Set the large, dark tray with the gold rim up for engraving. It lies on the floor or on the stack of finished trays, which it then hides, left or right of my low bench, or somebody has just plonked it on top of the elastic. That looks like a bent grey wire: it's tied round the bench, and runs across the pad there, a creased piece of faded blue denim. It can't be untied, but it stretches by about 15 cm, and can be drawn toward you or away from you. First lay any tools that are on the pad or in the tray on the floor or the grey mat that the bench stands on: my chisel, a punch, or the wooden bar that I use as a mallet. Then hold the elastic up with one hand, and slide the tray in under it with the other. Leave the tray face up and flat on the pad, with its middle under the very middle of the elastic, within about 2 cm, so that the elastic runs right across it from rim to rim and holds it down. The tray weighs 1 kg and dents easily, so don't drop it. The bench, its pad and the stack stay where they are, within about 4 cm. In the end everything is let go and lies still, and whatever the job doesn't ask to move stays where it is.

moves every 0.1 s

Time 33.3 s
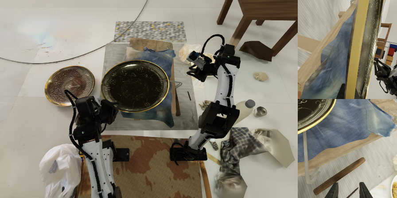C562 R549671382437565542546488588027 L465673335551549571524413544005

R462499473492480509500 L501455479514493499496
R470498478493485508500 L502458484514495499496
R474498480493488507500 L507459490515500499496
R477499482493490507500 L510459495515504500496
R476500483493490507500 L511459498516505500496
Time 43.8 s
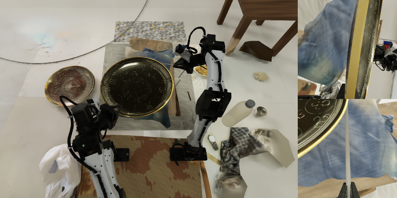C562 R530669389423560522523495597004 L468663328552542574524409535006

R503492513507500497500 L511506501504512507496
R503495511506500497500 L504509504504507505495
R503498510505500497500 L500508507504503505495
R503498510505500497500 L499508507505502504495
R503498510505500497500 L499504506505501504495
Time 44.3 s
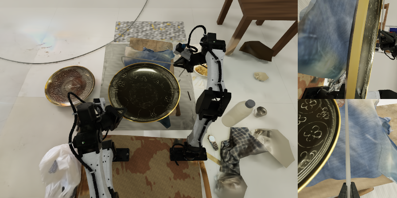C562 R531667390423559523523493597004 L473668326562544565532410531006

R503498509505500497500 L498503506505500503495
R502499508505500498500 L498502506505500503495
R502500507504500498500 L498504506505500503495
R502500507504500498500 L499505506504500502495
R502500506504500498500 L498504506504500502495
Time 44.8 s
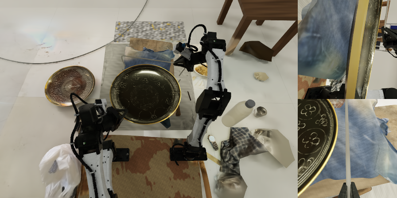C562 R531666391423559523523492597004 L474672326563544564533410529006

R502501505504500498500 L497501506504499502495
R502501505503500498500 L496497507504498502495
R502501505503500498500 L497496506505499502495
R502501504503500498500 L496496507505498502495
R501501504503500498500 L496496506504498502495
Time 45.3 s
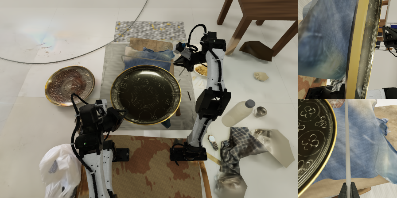C562 R531666391423559524523491597004 L474672326563544564533410529006

R501501504503500498500 L497496506504499502495
R501501504503500498500 L497496506503499502495
R501501504503500498500 L497496506504499502495
R501501504 L497496506504499502495
R501501503 L497495506504499502495
R501501503 L498495505504499502495
R501501503 L498494505504500502495
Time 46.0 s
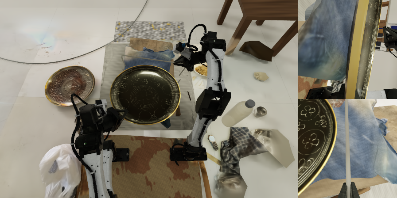C562 R531666392423559524523490597004 L474673326562544565534410529006

R501501503 L498494505505500501495
R501501503 L499494505504500501495
R501501503 L500493503505501501495
R501501503 L500493504504501500495
R501501503 L499493504504500500495
R501501503 L500493503504500500495
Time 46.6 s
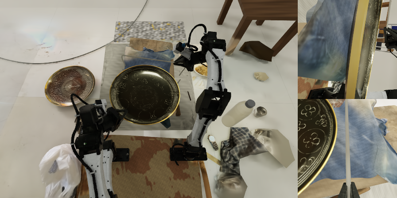C562 R531666392423559524523490597004 L473673326562545565534411529006

R501501503 L501493503504501500495
R501501503 L501493503504501500495
R501501503 L500493504504501500495
R501501503 L500490505500500499495
R501501502 L500486507496501499495
R501501502 L500486514496501499495
R501501502 L500485520498502499495
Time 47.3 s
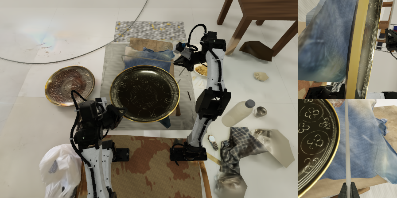C562 R531666392423559524523490597004 L473673329563548561533412534006

R501501502 L501487524
R501501502 L499487527504502501495
R501501502 L499488532505502501495
R501501502 L497490535507502501495
R501501502 L498492536508502500495
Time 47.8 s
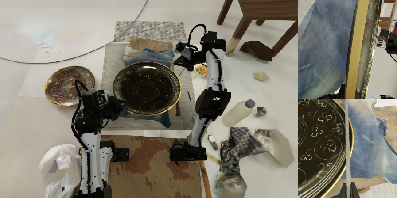C562 R531666392423559524523490597004 L474673337567548557534412534006

R501501502 L499495535509503500495
R501501502 L501495525508503500495
R501501502 L502498522508504500495
R501501502 L504499519508504499495
R501501502 L505500519508505499495
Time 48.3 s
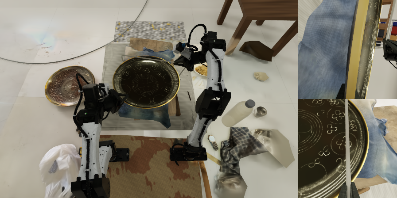C562 R531666392423559524523490597004 L473675347567545559534411530006

R501501502 L505498514507505499495
R501501502 L504496513507504499495
R501501502 L504496512507504500495
R501501502 L504497512507504500495
R501501502 L504498512507504500495
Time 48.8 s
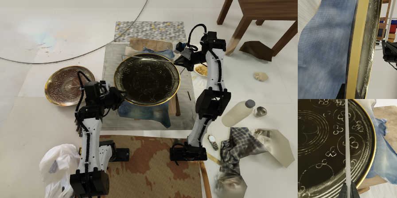C562 R531666392423559524523490597004 L474675351569543558533410527006

R501501502 L504498511507504500495
R501501502 L504498511507504500495
R501501502 L505496508506504500495
R501501502 L505495506506504500495
R501501502 L505494503506504500495
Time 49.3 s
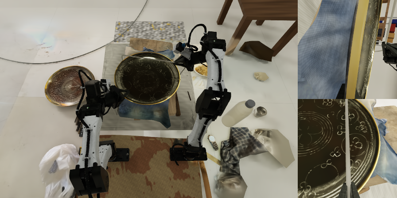C562 R531666392423559524523490597004 L474676354570542558533409525006

R501501502 L504494502505504500495
L504495502505503500495
L504496502504503500495
R501501502 L503496503504502500495
L502496503504502500495
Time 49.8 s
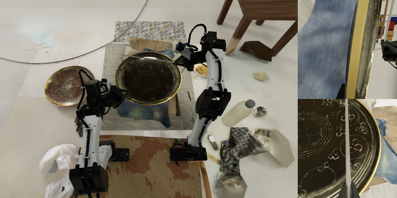C562 R531666392423559524523490597004 L475676354571541557533409523006

L501496503504501501495
L500496503504500501495
L499496504504500501495
L499496504504499501495
L498495504504499501495
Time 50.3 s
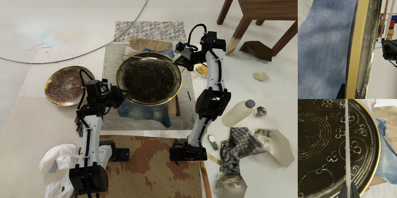C562 R531666392423559525523489597004 L475677353572540556533409523006

L498495504504499501495
L498494504503499501495
L498494504504499501495
R501503501500500499500 L499495509504499501495
R501504501 L499495514504499501495
R501506501499500499500 L500496519503499501495
R501508500498500500500 L500497522503499501495
R500510500 L499496522503498501495
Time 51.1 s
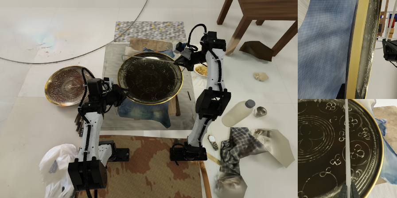C562 R531666392423559525523489597004 L476678356574540555533408522006

R500512500497500500500 L497495521504497501495
R500513499496500500500 L496497518503497502495
R500514499495500500500 L495500514503496502495
R500517498494500500500 L495502511503496502495
R500519496493500500500 L495505510502496502495
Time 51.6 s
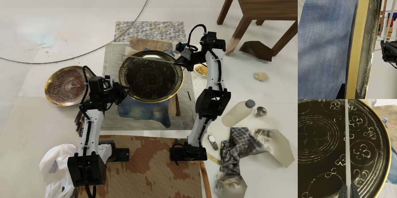C562 R531667392423560524523490597004 L477678359574539555533408520006

R499518491493500501500 L495505509502496502495
R498517486492500501500 L495505508501496502495
R497513483493500501500 L495505507500496502495
R497506481495500500500 L495505507500496502495
R497501480496500500500 L495504507500496502495
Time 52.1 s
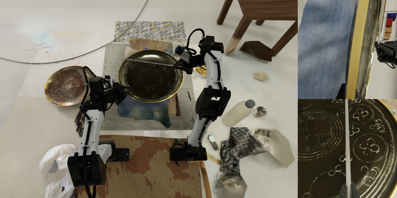C562 R531672391423560521523495597004 L477678360574538555532407520006

R496499478495500500500 L495504507501496503495
R496499476494500500500 L495504507501496503495
R496499474493500501500 L495503507501497502495
R495500473492500501500 L495503507501497502495
R495500474491500501500 L495503506501497502495
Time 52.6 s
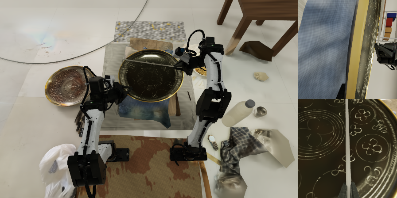C562 R531673390423560523522492597004 L477679360574538555532407520006

R495499475491500501500 L495502505501497502495
R496499476491500501500 L495502504501497502495
R496499476491500501500 L495502504501497502495
R496499476491500501500 L495502504501497502495
R495499476490500501500 L496502503501497502495
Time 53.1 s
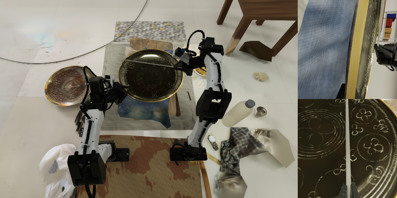C562 R531673390423560523522492597004 L477679360574537556532407520006

R496498477490501501500 L497502503501498502495
R496499479490501501500 L497502502501498502495
R497501482490501501500 L497502502
R497502485490501501500 L498502500
R498503487490501501500 L499503500
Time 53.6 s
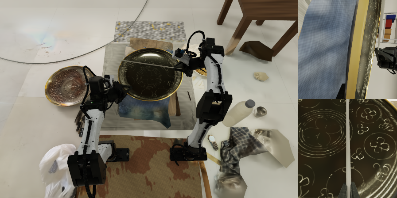C562 R530672387423560523522491597004 L477679361573537557532407519006

R498503488490501501500 L499503499
R498502490492501501500 L499502500
R498502491493501501500 L499502500
R499501493494501501500
R499501494495500501500
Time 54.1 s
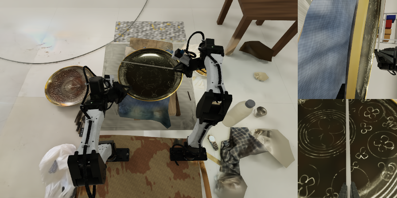C562 R530672386423560521522495597004 L477679361573537557532407519006

R499501495496500501500
R499501497
hold
hold
hold
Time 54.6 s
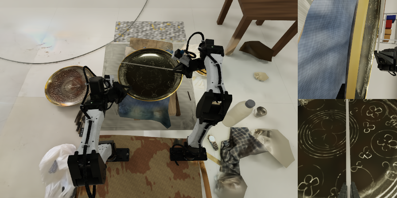C562 R529672384423561519523499597004 L477679361573537557532407519006

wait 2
R499500496
R498500490499500500500 L499501499
R497500486 L499502499500500501506
R497499483
R497499484 L501500500501501501521
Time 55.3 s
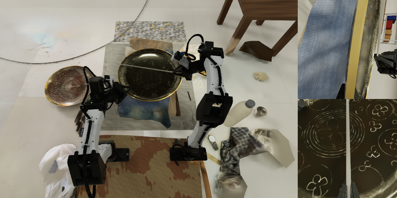C562 R529673381422561517523501597004 L476679361573538557532408520006

R497499485 L502500500501501501521
R497499485 L503503498496501498513
R497498485 L503510495490500496500
R497498488 L495510486488500494500
R498499492 L488510479488500494500
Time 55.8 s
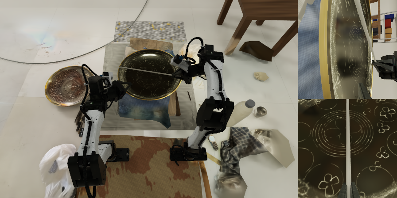C562 R528673376422561518523501597004 L474676364570535563539408507026

R498499495500499500522 L482509471487500493500
R499500497500499500522 L483510464484502492500
R499499498503498500514 L487507459482505489500
R499501502505498499500 L489505456480506487500
R500502503505497499500 L491503453478506485500
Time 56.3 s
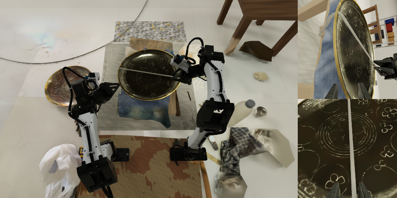C562 R527672374422560517525505597025 L461671359564534569546411501026

R500503504504498499500 L494501452477507483500
R508493503510498498500 L506507460476507480500
R517483502515498497500 L517512466476507477500
R525472500521499495500 L523512471477505476500
R528465498524499494500 L521509477478503476500
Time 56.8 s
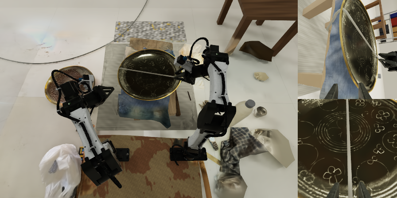C562 R532668374424560525525492597025 L455670352564539566551414501026

R520469497519498494500 L518507481479501476500
R516473497518498494500 L517506482479500476500
R514479497515498494500 L516506483479500476500
R515481498514499494500 L515506483480500478500
R513482499512500494500 L513505484481499481500
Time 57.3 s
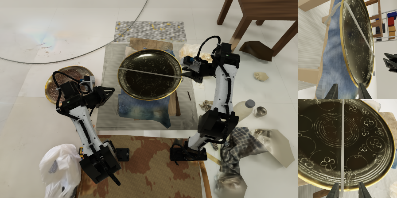C562 R538659373427559536522471593025 L456670351569537562544410505026

R511483499511500495500 L512504484484499485500
R510486499510500495500 L511504486486499488500
R510487500509500495500 L509505488489500491500
R510487500509500495500 L507505490491500494500
R510487500509500496500 L505505492493500496500
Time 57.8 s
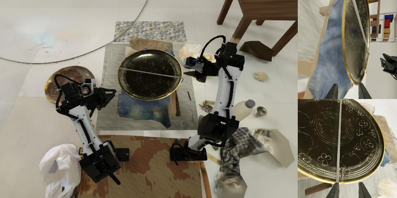C562 R541655372429558541521461590025 L458670349572536559535407514026

R510487500508500496500 L503504495495500498500
R508488500507500496500 L502503497497500499500
R505490500505500497500 L501502499
R503493500503500498500
R503494500503501498500
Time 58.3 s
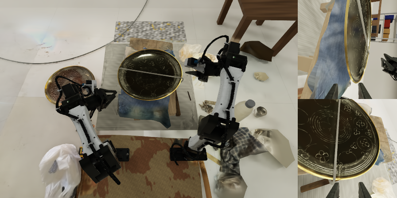C562 R542653372431557544519456588025 L459671348573537558533407518026

R503494500502501498500
R503494500
R503496501
R503499501
R502501500
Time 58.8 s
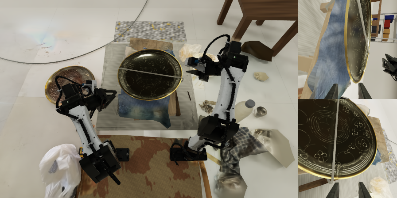C562 R543652372431557545519454587025 L459671348573537558533407518026

R502501500
R502501500
R502502501
R501502501
R501502501
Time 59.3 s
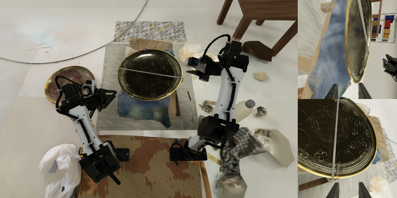C562 R543651372432557545519454587025 L459671348572537558533407518026

hold
hold
hold
hold
hold
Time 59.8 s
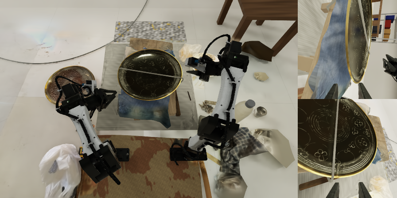C562 R543652372432558545519454587025 L459671348572537558533407518026

hold
hold
hold
hold
hold
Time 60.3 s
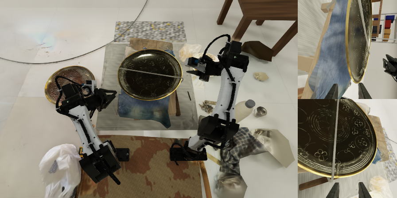C562 R543652372432558545519454587025 L459671348572537558533407518026

hold
hold
hold
hold
hold
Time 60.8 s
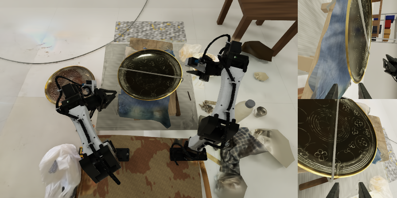C562 R543652372432558545519454587025 L459671348572537558533407518026

done
